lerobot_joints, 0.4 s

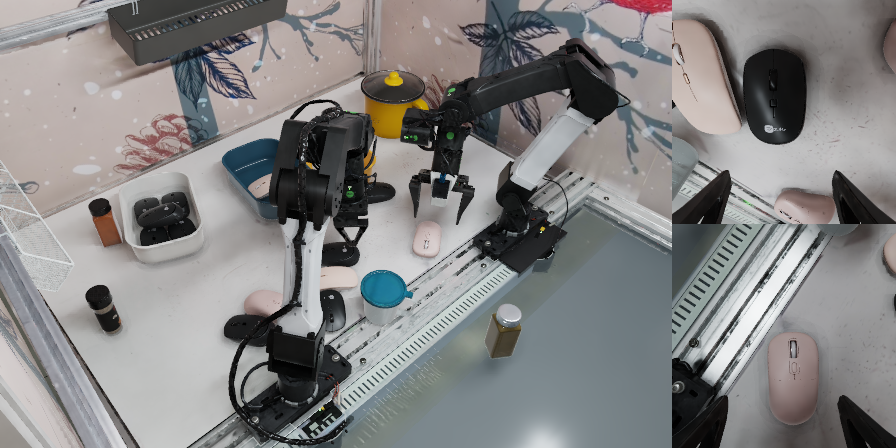R joints 32 68 39 -62 -28 -92, 95 -153 78, -26 40 -88, 83 55 0, 86. L joints -57 108 83 -66 3 -105, 183 13 81, -6 -1 -100, 75 -66 -4, 77. Camera -421 578 859, 55 -48 -68, -66 -75 -1
{"right_j1.pos": 31.7, "right_j2.pos": 68.2, "right_j3.pos": 39.3, "right_j4.pos": -61.9, "right_j5.pos": -27.8, "right_j6.pos": -91.8, "right_grip.pos": 91, "left_j1.pos": -57.0, "left_j2.pos": 108.0, "left_j3.pos": 83.1, "left_j4.pos": -65.9, "left_j5.pos": 3.3, "left_j6.pos": -104.7, "left_grip.pos": 82}

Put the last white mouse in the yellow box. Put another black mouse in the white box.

{"right_j1.pos": 31.7, "right_j2.pos": 68.2, "right_j3.pos": 39.3, "right_j4.pos": -61.9, "right_j5.pos": -27.8, "right_j6.pos": -91.8, "right_grip.pos": 91, "left_j1.pos": -56.9, "left_j2.pos": 108.5, "left_j3.pos": 82.7, "left_j4.pos": -64.2, "left_j5.pos": 0.1, "left_j6.pos": -106.7, "left_grip.pos": 82}
